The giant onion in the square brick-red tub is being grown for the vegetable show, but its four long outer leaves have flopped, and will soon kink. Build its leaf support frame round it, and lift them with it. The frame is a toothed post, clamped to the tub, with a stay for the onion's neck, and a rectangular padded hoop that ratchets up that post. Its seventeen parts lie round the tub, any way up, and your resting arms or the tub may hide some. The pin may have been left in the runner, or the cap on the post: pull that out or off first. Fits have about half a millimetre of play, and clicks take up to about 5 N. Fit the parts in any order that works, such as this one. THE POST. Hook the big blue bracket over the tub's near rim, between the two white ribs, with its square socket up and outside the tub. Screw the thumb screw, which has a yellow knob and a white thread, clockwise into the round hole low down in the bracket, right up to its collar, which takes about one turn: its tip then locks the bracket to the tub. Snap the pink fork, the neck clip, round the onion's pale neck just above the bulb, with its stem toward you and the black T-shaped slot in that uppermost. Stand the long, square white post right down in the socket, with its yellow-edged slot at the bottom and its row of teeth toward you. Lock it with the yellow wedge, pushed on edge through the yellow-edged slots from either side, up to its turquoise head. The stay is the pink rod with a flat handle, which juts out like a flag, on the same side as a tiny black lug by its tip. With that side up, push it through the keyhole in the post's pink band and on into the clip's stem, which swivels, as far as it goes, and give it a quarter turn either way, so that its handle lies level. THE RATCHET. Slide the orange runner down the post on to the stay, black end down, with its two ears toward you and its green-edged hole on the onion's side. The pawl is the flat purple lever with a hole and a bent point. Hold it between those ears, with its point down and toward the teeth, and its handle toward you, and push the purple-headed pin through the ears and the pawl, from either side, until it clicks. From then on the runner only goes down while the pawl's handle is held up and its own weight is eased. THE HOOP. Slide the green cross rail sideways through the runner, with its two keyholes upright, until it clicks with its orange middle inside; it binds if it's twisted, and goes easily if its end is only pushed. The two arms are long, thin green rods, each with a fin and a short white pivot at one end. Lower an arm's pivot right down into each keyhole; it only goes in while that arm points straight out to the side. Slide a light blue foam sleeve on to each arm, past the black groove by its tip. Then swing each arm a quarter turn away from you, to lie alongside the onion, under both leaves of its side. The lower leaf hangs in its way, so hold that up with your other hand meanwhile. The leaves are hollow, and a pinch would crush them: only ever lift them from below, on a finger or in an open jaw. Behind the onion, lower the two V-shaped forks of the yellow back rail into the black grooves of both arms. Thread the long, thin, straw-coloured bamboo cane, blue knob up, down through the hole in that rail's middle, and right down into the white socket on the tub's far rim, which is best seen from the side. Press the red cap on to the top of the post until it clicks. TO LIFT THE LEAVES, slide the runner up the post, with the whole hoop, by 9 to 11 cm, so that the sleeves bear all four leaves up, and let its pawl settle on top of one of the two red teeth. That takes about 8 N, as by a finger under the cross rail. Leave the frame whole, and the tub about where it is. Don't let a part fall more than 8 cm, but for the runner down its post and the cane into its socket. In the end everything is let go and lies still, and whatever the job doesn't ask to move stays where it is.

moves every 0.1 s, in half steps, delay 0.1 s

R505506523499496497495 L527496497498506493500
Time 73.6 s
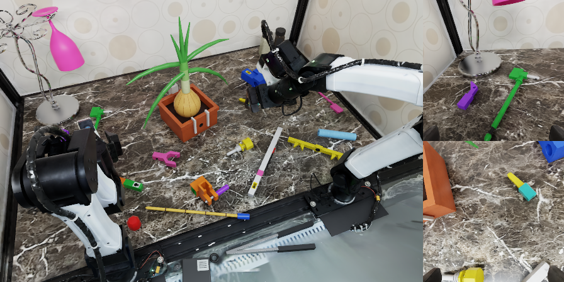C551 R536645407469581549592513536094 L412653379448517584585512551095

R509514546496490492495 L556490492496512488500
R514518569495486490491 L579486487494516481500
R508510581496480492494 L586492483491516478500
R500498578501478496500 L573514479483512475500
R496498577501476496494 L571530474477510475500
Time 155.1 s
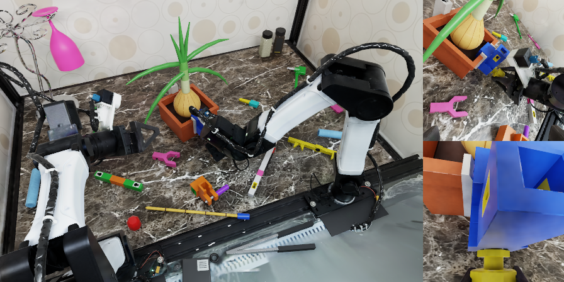C551 R501670393464563569578479559034 L459630365561544565576445465095

R495490502
R495490502
R495490502
R495492502
R497492503
R497492503
R497492503
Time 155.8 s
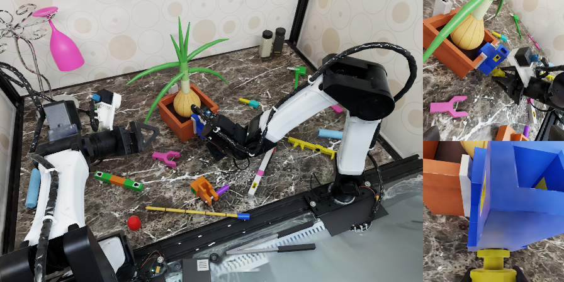C551 R501670393464563569578480559034 L459630365561544565576445465095

R497492503
R497492503
R497492503
R497492503
R497492503
R497492503
R497492503
R497492503
R495492502497502508490
R495492502494500513490
R495492502490500518490
R493492502488500521490
R493492502488502523490
R493492502488502523490
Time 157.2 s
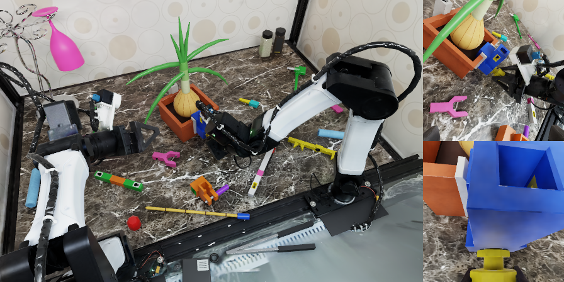C551 R501670393459564565579489561034 L459630365561544565576445465095

R493492502485502524490
R493492502485502524490
R493492502485502524490
R493492502485502524490
R493492502485502524490
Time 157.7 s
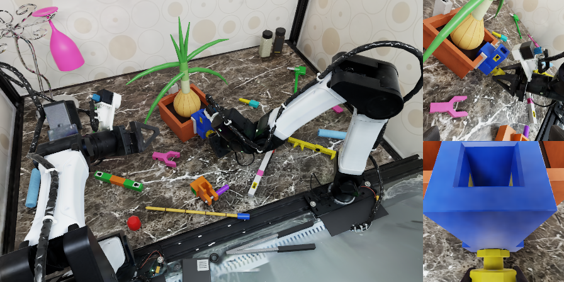C551 R500670393451564559579505561034 L459630365561544565576445465095

R493492502485502524490
R493492502485502524490
R493492502485502524490
R493492502485502524490
R493492502485502524490
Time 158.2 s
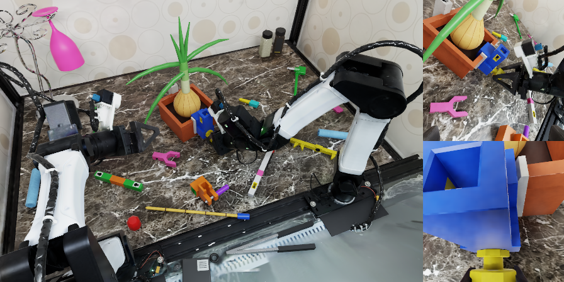C551 R500670393444563554578518560034 L459630365561544565576445465095

R493492502485502524490
R493492502483502526490
R493492502483502526490
R493492502482502528490
R494492500480502527490
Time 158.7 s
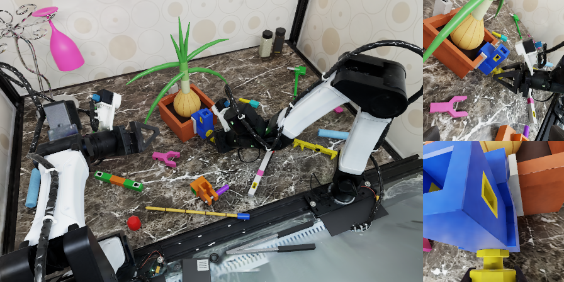C551 R500669393437560549575531559034 L459630365561544565576445465095

R500500500500500500490
R500500500500500500490
hold
R502500505
R504518489496496494490 L500472500
R507534475489492488490 L500444500
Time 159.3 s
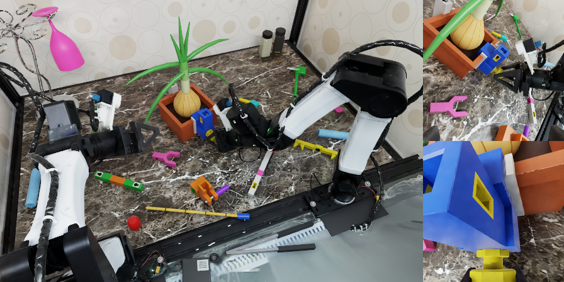C551 R500669393436560548574532559034 L459630365561545565576445466095

R508534477489492488524 L500424500
R509534480491494488524 L500422500
R523516470491494488521 L502458494
R539508461492494487500 L503486492491500497500
R548510447492490480500 L502504494491500497500
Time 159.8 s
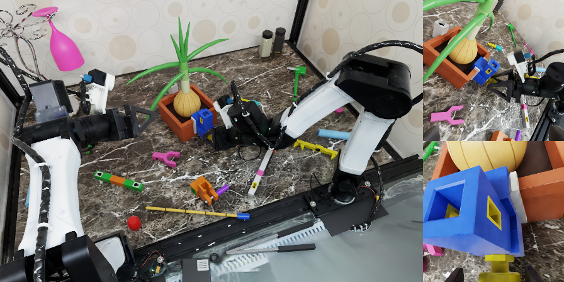C551 R500663393433554550573535559056 L458617366561543567577447464095

R553528440492486470500 L501504496492500497500
R544556439491482459500
R539574442491478452500
R535580442492476449500
R528570444496474450500
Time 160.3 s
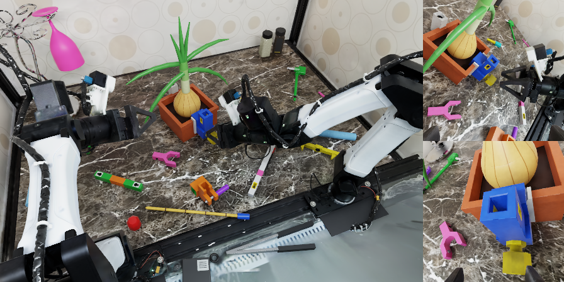C551 R503656386431554548570532564056 L458618365561545565576445466095

R519562441497468448505
R511556438499464449505
R505558443498460446500
R503564444498460444500
R496570452496460446500
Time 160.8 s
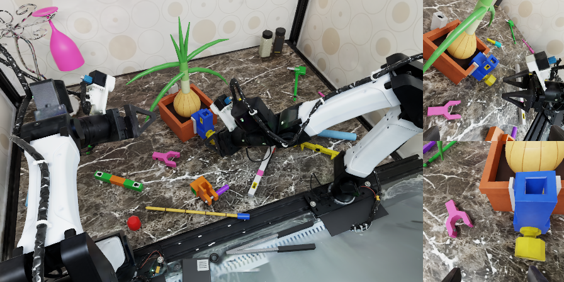C551 R500654380432560542563519575060 L458618365561545565576445466095

R491580452494458443500
R486586461493458442500
R478582465493456442500
R466580469492454444500
R467580472491454446500
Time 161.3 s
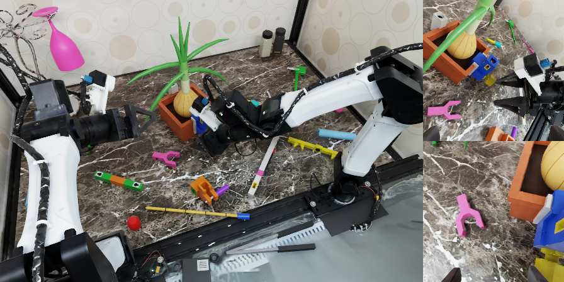C551 R489654379435569533551507586060 L458618365561545565576445466095

R485582471490460450500
R496584469487464451500
R504584472487466453500
R502584475486470455500
R509584474485472457500
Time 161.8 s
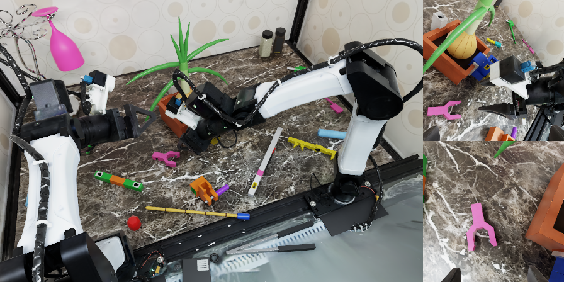C551 R478654379438575525537499593060 L458618365561545565576445466095

R520584473485476459500
R524582473484478461500
R524580473483480462500
R520580473485480465500
R517580474485480465500
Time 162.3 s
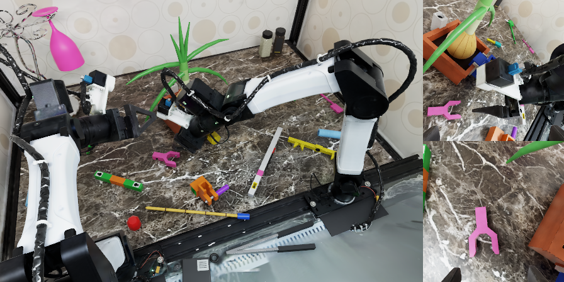C551 R475654379440577522531497595060 L458618365561545565576445466095

R516580474483480462500
R521580476483484464500
R528580474484486467500
R537582473484488467500
R537582473484488467500
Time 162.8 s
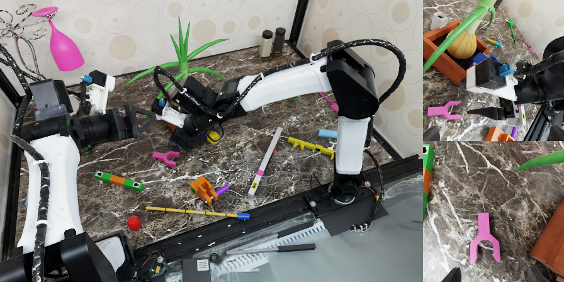C551 R473654379441578521527495596060 L458618365561545565576445466095

R537582473483490469500
R535580472483490469500
R534574476485492471500
R530554481487494476500
R524530487491496484500
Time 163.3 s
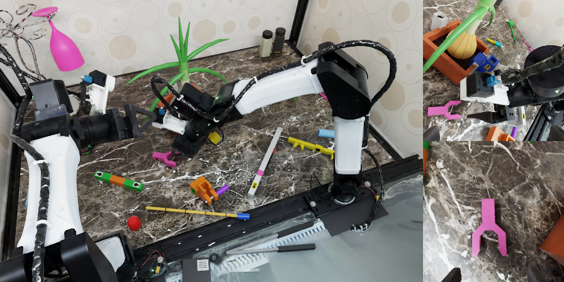C551 R476664377450585513523499597060 L458618365561545565576445466095

R515510493494498492500
R508502496
hold
hold
R497496503
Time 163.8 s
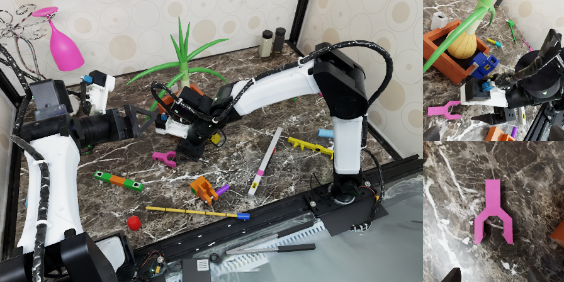C551 R478665376452587511522500597060 L458618365561545565576445466095

R495496502
R497496501
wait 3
R488516504502500501500
R477532507
R477532505
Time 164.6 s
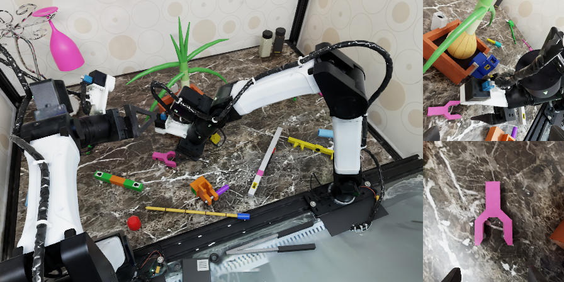C551 R477666376452587511522500597060 L458618365561545565576445466095

R473534503503498503500
R474526502
R470524502504498506500
R474524502
R476520502
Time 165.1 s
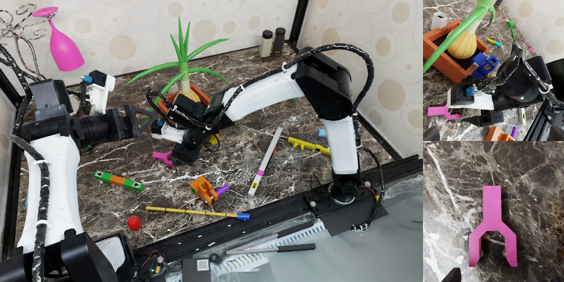C551 R473673377452587511522500597060 L458618365561545565576445466095

R478516503
R482510502
R485512501
R485514501
R483518500
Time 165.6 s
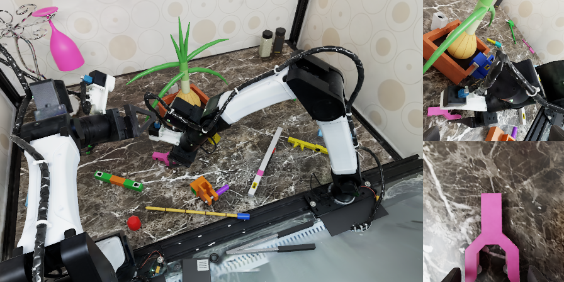C551 R471675377451587511522500597060 L458618365561545565576445466095

R485514501
R490510499
R492504499
R494502500502498501494
R494502498502498501494
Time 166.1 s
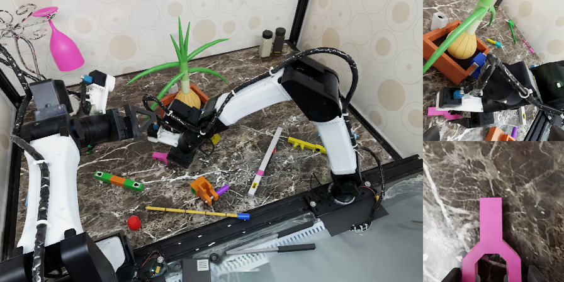C551 R470676378451587511522500597058 L458618365561545565576445466095

R494504498
R497506497
R497506497
R499502497
R499498497502500501460
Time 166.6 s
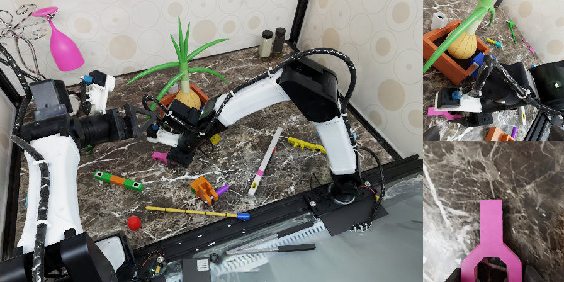C551 R470677378451587511522499598055 L458618365561545565576445466095

R499498497500500500460
R499498497500500500460
R500498500500500500460
R500498500500500500460
hold
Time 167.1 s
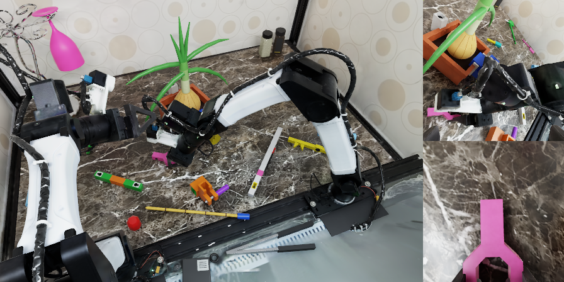C551 R469677378451586512522499598045 L458618365561545565576445466095

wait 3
R502472501 L510480497494496494492
R503444499 L517462493488494487492
R508416501504494512490 L527436488478490478487
R516394503507488523490 L533424480470486470491
R523388502511484536490 L537420473459482465487
R520394503513480541490 L538424471452480460491
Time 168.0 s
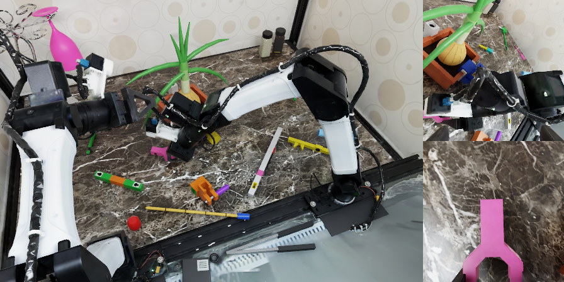C551 R471665377445583512518497598045 L463603365563542566572438471075

R516412503515478541490 L538426469449478459486
R511418506515478541490 L535432472445476458491
R508416503517478542490 L535432472442476459487
R508410503519478543490 L533432473442476459491
R506404502522478546490 L533434473444476459486
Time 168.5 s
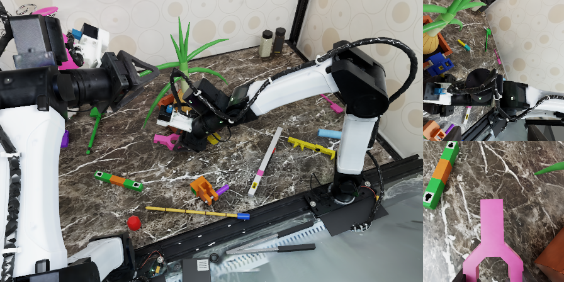C551 R475653377429569512507491599045 L471582361566541563558419492054

R508404503524478547490 L531438473444476459491
R510404501527478545490 L528448476447476463495
R512404502527478545490 L526454479450478466500
R513400500530478547490 L529488497458482475500
R515398499532480547490 L533514514465486484500
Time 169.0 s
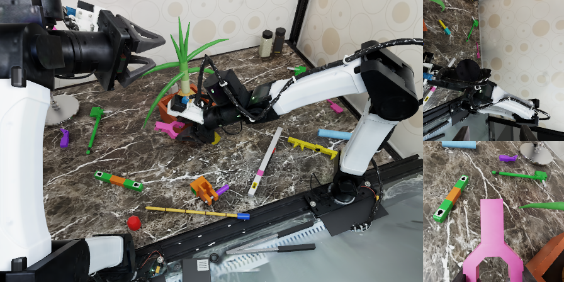C551 R477640378414550511499477597045 L478566357569540560541410513045

R518396498537480547490 L522530516474488491500
R518394496539480547490 L506526519483488494500
R520394498540480548490 L494518517489488496500
R522396497541482546490 L496512511492492497500
R525398496542482544490 L497510508494494498500
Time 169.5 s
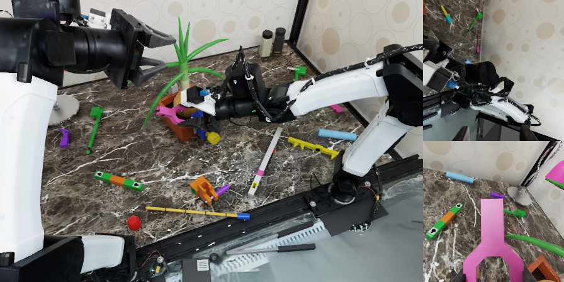C551 R480626378404527510497457590045 L481569358569544558537410523045

R525396494544484545490 L497510508494496498500
R527396495546486546490 L498508506
R530400493546486544490 L499506502
R530402492547488542490 L500504500
R533404490549490542490
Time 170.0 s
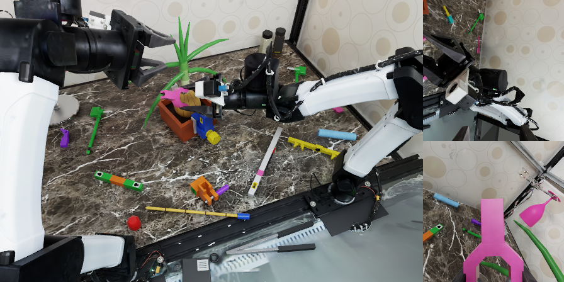C551 R482611378400503506502436577045 L481570359568544558536410526045

R536404489549490542490
R535408491549492541490
R537408492549494541490
R537408490552496539490
R538412488551496537490
